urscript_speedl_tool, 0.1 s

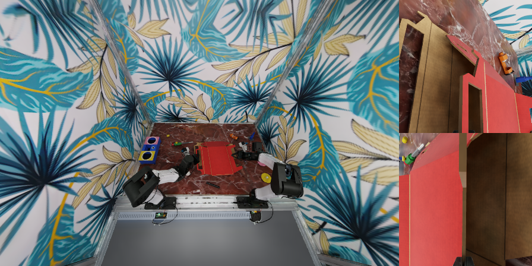R 278 794 416, -75 56 35, 62 78 6, 2. L -1 780 406, 47 41 78, 60 -80 6, 6. Camera 890, 1 78 63, 100 -2 0

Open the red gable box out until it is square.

speedl(in_tool([-0.011, -0.001, -0.002, 0.00, 0.00, 0.00]), a=5) # right
rq_move(255) # right
speedl(in_tool([-0.002, 0.077, -0.007, 0.06, 0.00, 0.08]), a=5) # left
rq_move(255) # left
